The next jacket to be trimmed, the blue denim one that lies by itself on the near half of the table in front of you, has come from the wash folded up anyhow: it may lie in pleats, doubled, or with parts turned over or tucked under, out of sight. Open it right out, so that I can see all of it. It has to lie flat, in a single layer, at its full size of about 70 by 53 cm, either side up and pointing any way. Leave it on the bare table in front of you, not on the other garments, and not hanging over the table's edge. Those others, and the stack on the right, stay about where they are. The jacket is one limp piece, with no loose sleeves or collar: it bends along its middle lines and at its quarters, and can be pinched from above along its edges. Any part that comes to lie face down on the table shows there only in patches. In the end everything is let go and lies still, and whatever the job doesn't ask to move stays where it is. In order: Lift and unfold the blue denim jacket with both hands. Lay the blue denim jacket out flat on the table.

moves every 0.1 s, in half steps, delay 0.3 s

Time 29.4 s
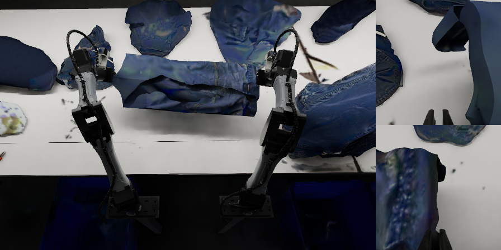C558 R582686428490574566599517496009 L410694445527567569596490472010

R504502494 L486488501502492502500
R502504494 L484498503500492502500
R502504494 L484502503500494502500
R502506494 L484504503500494502500
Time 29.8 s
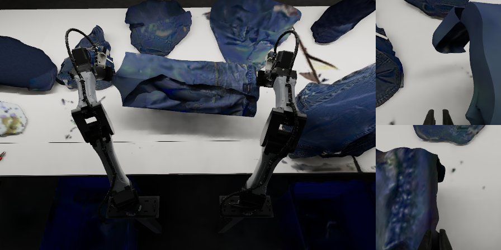C558 R582687428490574566598517496009 L410692445527566570596490473010

R502506494 L484502503500494502500
R502504494504500500500 L484500503506494502500
R504500494512500499500 L484498503514494501500
R504494494526500498500 L482494503528494500500
R504484500538500497500 L480484505540496499500
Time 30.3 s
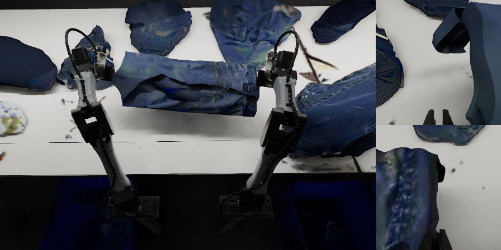C558 R582687428490574567598517496009 L410691445527566570596489473010

R505476508546500497500 L479472512550496500500
R505466516554500494500 L477460518556496502500
R509460519558500494500 L477454522560496502500
R511458519558502494500 L477450520562496502500
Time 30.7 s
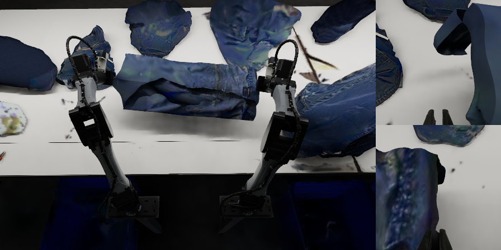C558 R582689424490568573598517497009 L410694442527559576596490474010

R511454519560500492500 L477450516562496502500
R511452515560502492500 L475450512562496502500
R513450511562502492500 L474450508562494502500
R513446509562502492500 L472448504562494502500
